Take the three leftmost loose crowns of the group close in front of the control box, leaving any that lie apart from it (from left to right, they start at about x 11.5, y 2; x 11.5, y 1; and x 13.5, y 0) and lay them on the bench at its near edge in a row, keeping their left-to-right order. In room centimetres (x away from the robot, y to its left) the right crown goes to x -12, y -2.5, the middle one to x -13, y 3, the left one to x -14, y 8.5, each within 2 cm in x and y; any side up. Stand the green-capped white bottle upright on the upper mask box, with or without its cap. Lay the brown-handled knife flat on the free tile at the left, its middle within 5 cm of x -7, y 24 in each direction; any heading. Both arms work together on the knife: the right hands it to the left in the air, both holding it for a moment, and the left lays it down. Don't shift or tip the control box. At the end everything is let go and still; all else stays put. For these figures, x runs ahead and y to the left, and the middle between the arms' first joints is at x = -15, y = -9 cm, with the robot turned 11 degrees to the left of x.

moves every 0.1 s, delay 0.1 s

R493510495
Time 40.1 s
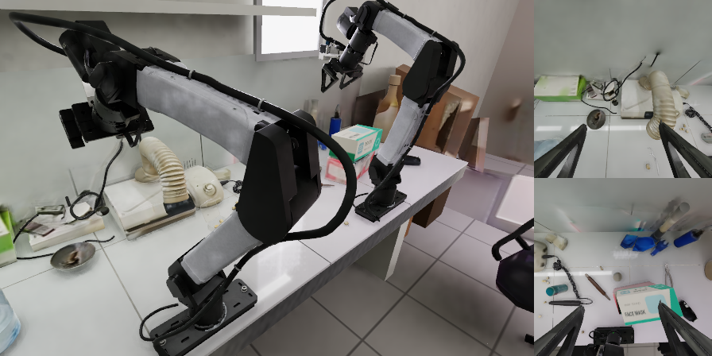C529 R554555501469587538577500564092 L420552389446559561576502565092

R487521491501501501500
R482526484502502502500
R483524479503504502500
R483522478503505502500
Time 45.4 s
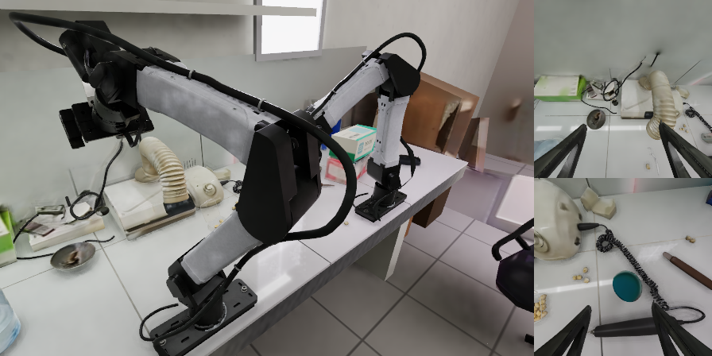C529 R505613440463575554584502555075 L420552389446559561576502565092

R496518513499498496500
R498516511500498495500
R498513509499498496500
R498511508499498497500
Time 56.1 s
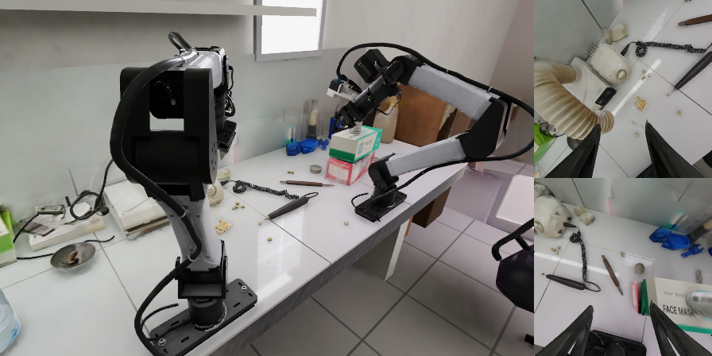C529 R555579468449577538556497582070 L467577420483589541594527481055

R487522501501507500479 L509514516496514500489
R481529495500501499490 L509522518493515501494
R488520498 L508517514495512500500
R493523501501502499500 L505518513495512500500
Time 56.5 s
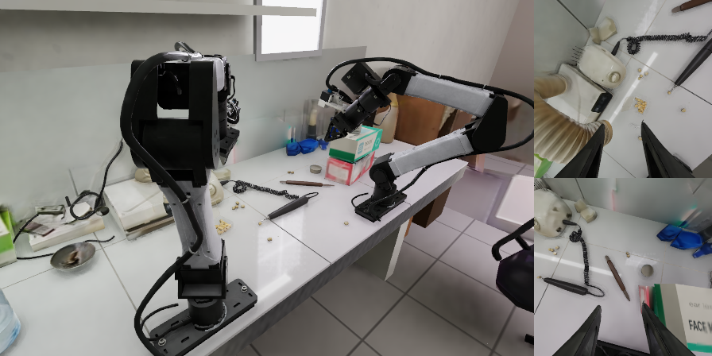C529 R549587467450578538557497582049 L469584425486592537591526468044

R494531503501500499500 L503520514495513500500
R494540501501497499500 L502529516492515500500
R496527500501497499500 L500522512494511500500
R498526500501495499500 L499522512494511500480
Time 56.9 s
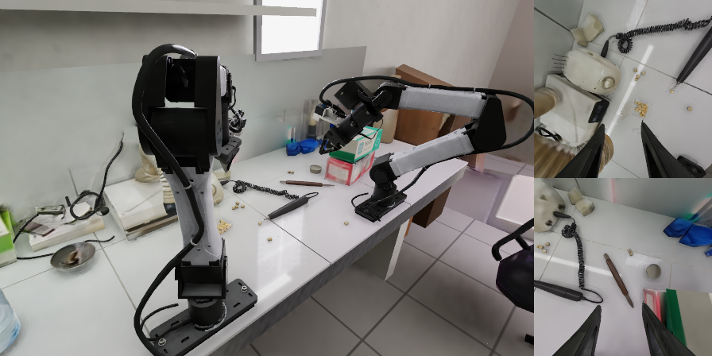C529 R548599468451578538557496582049 L470592429490594531586524455044

R497530501501494500500 L498523514494512500480
R498539501501492499500 L497529517492514500490
R499528500500494499500 L498519514495511500500
R499523499500494499500 L498519517496512500500
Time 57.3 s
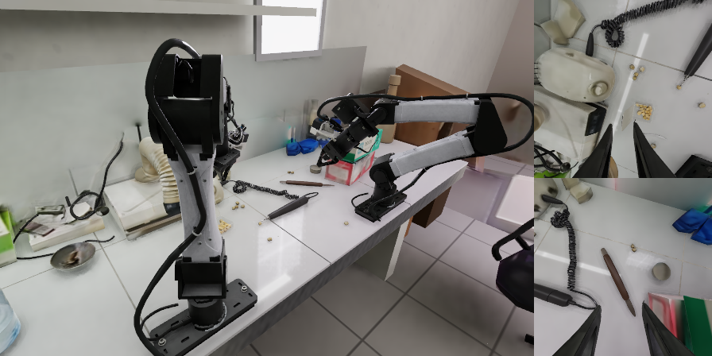C529 R547610469450578537553495584049 L470602431492597522580520443024

R497523500501494500500 L497522521496514500500
R499523500500494500500 L497525521495514500500
R500515499500495499500 L502526516493514500500
R499505499500496499500 L506520515495513500500
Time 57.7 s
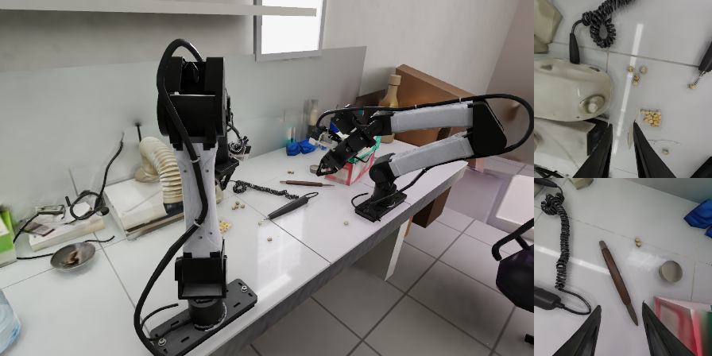C529 R547617469448578535550495586049 L470611435493599515572516432024

R498501499 L508517514496512500500
L508515511496511500500
L508509510498508499500
L510506508499507499500
